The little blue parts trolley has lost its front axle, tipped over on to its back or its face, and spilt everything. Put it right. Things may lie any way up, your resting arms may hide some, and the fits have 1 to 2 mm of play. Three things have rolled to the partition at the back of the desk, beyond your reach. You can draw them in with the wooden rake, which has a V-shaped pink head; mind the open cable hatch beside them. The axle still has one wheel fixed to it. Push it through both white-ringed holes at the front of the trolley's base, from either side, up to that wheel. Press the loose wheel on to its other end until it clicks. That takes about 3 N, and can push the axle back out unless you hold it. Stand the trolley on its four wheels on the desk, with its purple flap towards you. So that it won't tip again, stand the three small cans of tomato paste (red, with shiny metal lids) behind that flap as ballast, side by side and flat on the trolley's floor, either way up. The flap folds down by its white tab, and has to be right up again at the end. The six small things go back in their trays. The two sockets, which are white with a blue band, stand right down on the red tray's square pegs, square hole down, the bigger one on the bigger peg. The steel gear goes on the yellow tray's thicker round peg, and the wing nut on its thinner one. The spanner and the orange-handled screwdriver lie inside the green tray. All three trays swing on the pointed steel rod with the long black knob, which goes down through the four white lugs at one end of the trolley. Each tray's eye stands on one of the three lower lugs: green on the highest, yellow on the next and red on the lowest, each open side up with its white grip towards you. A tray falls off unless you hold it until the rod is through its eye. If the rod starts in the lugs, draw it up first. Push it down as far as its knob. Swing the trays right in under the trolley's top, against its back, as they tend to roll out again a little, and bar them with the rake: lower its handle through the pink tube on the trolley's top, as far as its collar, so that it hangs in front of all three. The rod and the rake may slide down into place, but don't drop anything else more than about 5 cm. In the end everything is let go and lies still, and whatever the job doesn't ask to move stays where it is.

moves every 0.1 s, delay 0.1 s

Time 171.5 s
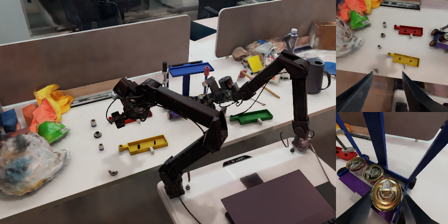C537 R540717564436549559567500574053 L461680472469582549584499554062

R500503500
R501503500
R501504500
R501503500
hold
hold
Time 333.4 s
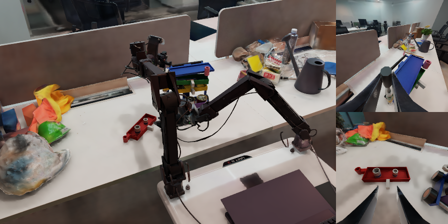C537 R484718521420541543548500588037 L496655561555519581583499444020

hold
hold
hold
hold
R493511503
R488519506
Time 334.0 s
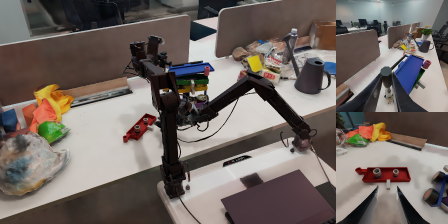C537 R483719521419540543548501588037 L496655561555519581583499444020

R491519506
R493516506
R491510505
R492511504
R495511504
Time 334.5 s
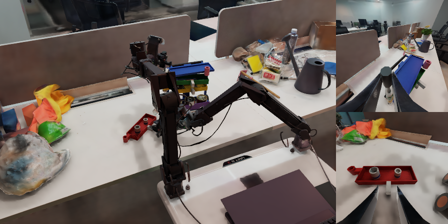C537 R478727523419541543547501588037 L496655561555519581583499444020

R496507503
R496505503
R496505503
R496506503
R497507503
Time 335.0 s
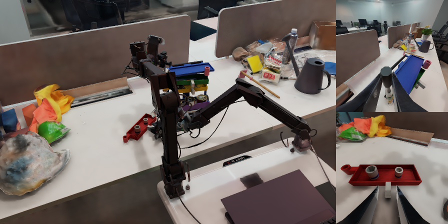C537 R476731524419540543547501588037 L496655561555519581583499444020

R498506503
R499503503
hold
R500499501500499500462
R500499501500499500462
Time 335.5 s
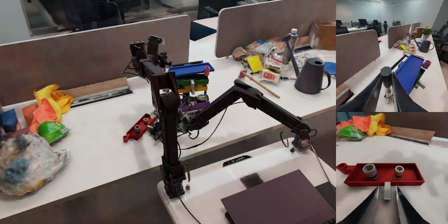C537 R476732525419541543547501588024 L496655561555519581583499444020

R500499501500500500476
R500499500500500500489
R501499500500500500489
R501499500500500500489
hold
R500500500
hold
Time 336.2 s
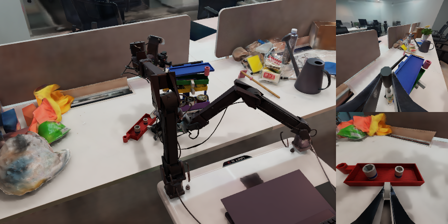C537 R476732525419540543547500588012 L496655561555519581583499444020

hold
R501486500 L500500500500500500517
R502472500500501500490 L500500500500500500517
R510464497500506500490 L500493500500500500513
R516458494500510503490 L500490499
R521457491500512505490 L500488499497500499500
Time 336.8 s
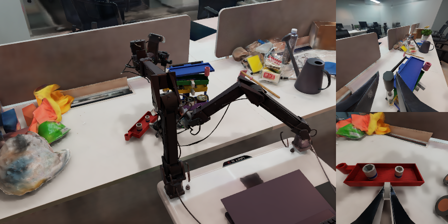C537 R480725524423544546551498586012 L496651562556517582582502443035

R514469494500508504490 L500496499496500499500
R518475497500510504490 L500497499496500499500
R527478497500513503490 L500496499495500499500
R534475495500515503490 L500492499496500499500
R522476495500511505490 L500499500495500498500
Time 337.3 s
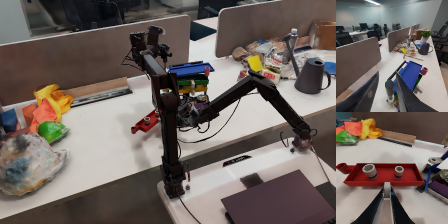C537 R492716520431544557563498578012 L497642561555516582582503443035

R523479497500512505490 L499508500493498499477
R531483499500514503490 L498513499491497501477
R538482498501516503490 L497514498491496502486
R526482499501512504490 L498513498493497502500
R527485503501513504490 L499513498493497502487
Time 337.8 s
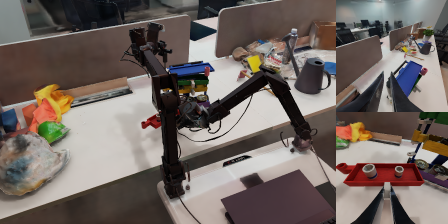C537 R505711517440543567574498567012 L495643561551522583585501447013

R533487505501515503490 L500510497493497502487
R541486505502518502490 L499509496492496503500
R528487504502514503490 L499509497493497502500
R527490511502514503490 L500509497495499501500
R532492518502516502490 L501509498496500500500
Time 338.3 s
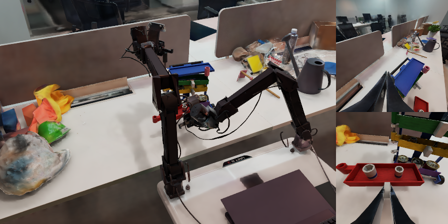C537 R518708517452543576584499554012 L495643560547528584587501451000

R538491522503519502490 L501508498497500500500
R530492531503518503490 L501508498497500500500
R522495537503516502490 L501507499497500500500
R517496539504514502490 L501507499
R513494530504511502490 L500505499
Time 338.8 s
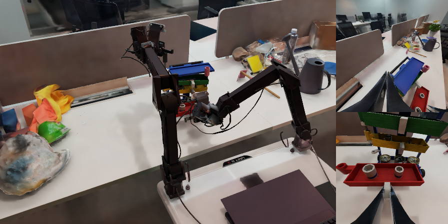C537 R530709530469544584594499535012 L495644559547530583587500451000

R506494525505508502490 L500503500
R500495521504505502490 L500503500
R498495523504505501490
R498497520504504500490
R498497515503503501490
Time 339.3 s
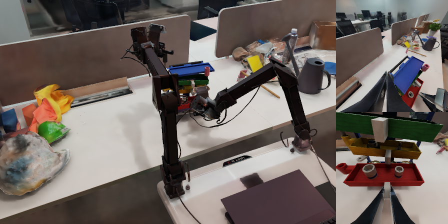C537 R531709540475543587596499528012 L495645559547531583587499451000

R497497511503502501490
R498497510502502501490
R498497510502503501490
R498496511502503502490
R498496511503503501490
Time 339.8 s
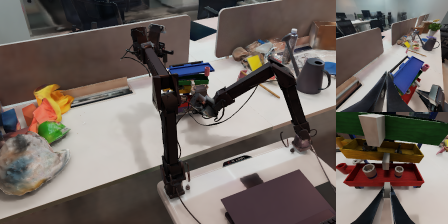C537 R530709544476543587596499527012 L495645559547531583587499451000

R498497508503502501490
R499496504503502501490
R499496503502502501490
R500496503502502501490
R500496502502502501490
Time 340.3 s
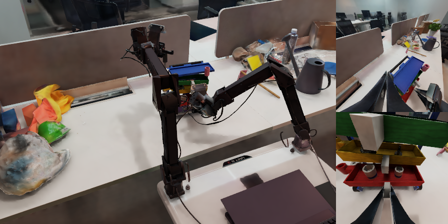C537 R530710545476543587596499527012 L495645559547531583587499451000

R500496502502502501490
R501496502502502501490
R501497502502502501490
R501497502
R501498501
hold
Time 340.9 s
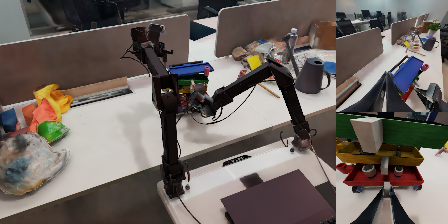C537 R530709546477541588597500525012 L495645559547531583587499451000

hold
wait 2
R496500509 L500502499
R492500518501500501490 L501505498
R491502521 L501503498
R492504519
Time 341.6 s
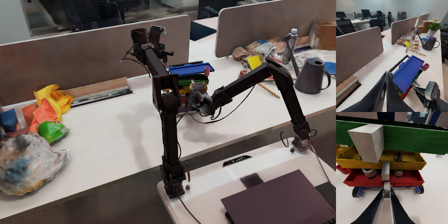C537 R528708551478539590597501523012 L495647559547531582587499451000

R494504509 L500497499
R493503500499497500490 L500498499
R495502497499497500490 L500505499
R496503497 L500512500
R497503498 L500516501
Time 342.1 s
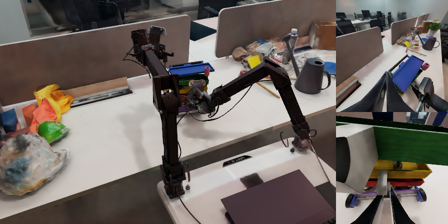C537 R528709554478538590597500523012 L495649559547531583587499451000

R497503498 L500516501
R497503498 L500520500
R498502499 L500526500496500498500
L500532500494500498500
L500537500492500497500
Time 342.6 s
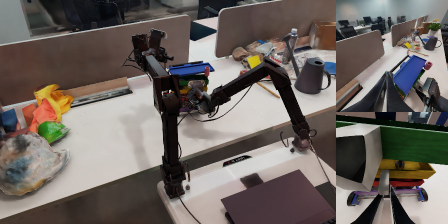C537 R527709553477539589597500525012 L495649559547524585586506450000

L500537500490499497500
L500540500488499497500
L498534501490498498500
L497532501491498498500
L497534500490498497500
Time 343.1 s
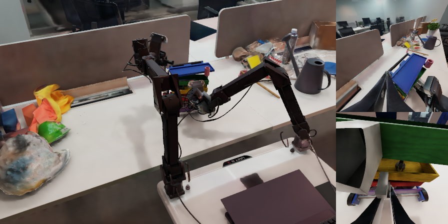C537 R527709553477539589597500525012 L496653559549523584586506449000

L497533500490498497500
L497530500490498497500
R501500500 L497524500491498498500
R503500500 L497523500491498498500
R504500501 L497523500491498498500
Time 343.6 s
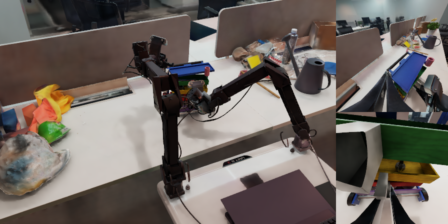C537 R527710553477539589597501525012 L496656559549524584586505448000

R505499501 L497523500491498498500
R506498501 L497521500492498498500
R506498502 L498511500495498499500
R505498502 L499504500
R505498502 L498504500
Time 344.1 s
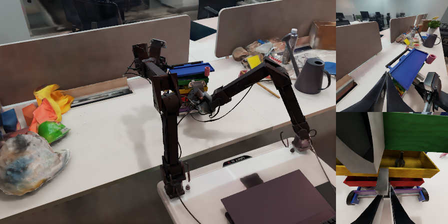C537 R527710553476540589597501526012 L496661559549529582586500449000

R505497502 L498504500
R505497502 L499503500
R505498501 L500502500
R505498501 L500502500
R505498501 L499502500
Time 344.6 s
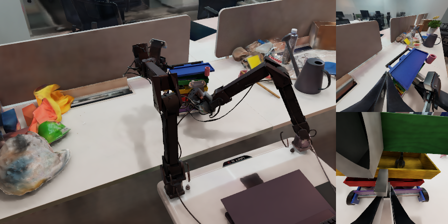C537 R527710553475540588596501527012 L496661559549529582586500449000

R504498501 L499502501
R504498501 L499502501
R503498502 L499502501
R503498502 L498502501
R503499502 L498502501
